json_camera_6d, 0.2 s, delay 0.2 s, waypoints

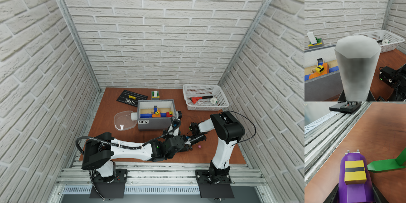R 173 319 840, -87 48 9, -33 -72 61, 45. L 131 140 710, 32 -57 76, 94 26 -21, 20. Camera 865, 2 -65 -76
{"right": {"position": [0.173, 0.319, 0.840], "rotation": [-0.359, -0.504, -0.785, -0.333, -0.717, 0.613], "gripper": 0.045}, "left": {"position": [0.131, 0.140, 0.710], "rotation": [0.080, -0.782, -0.618, 0.944, 0.259, -0.206], "gripper": 0.020}}

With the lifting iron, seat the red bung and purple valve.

{"right": {"position": [0.173, 0.319, 0.840], "rotation": [-0.361, -0.503, -0.786, -0.331, -0.718, 0.612], "gripper": 0.039}, "left": {"position": [0.133, 0.138, 0.714], "rotation": [0.082, -0.782, -0.618, 0.946, 0.257, -0.200], "gripper": 0.007}}
